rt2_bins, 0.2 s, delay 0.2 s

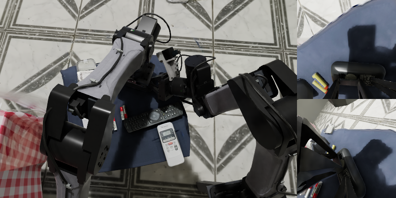R 379 -18 17, 46 78 -43, 47 -62 -63, 0. L 396 25 26, 12 8 -99, -47 -87 -13, 32. Camera 97 31 716, 31 -5 -95, -17 -98 0

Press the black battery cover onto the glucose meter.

0 128 128 128 128 128 128 255 128 129 128 128 128 128 163
